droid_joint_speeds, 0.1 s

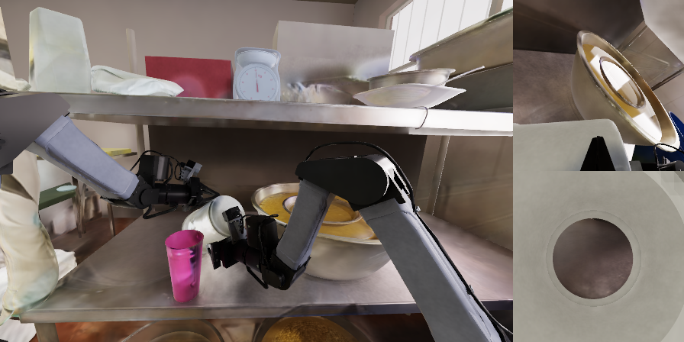R joints 45 126 52 64 5 -1, 386 63 68, 75 64 -18, 65 -76 1, 92. L joints -13 100 55 30 48 -31, 426 90 199, 47 -86 -18, -60 -47 65, 0. Camera -140 -6 391, 98 -5 -19, -5 -100 3

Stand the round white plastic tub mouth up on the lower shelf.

[0.00, -0.22, -0.30, -0.18, -0.01, 0.01, 0.00, -0.08, 0.00, 0.03, -0.17, 0.06, 0.16, 1.00]
